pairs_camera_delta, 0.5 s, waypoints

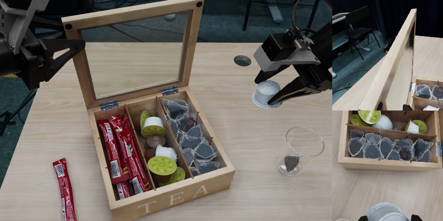R 177 -38 523, -62 54 58, -33 -84 43, 43. L -148 -113 470, 74 -37 56, 60 73 -32, 33. Camera 552, 1 -66 -75

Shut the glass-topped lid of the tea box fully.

R: rotation rx=-0.1 ry=+0.0 rz=+0.0 grip=-5 | L: position x=+32 y=+112 z=-15 rotation rx=+21.7 ry=-17.7 rz=+22.4 grip=-1
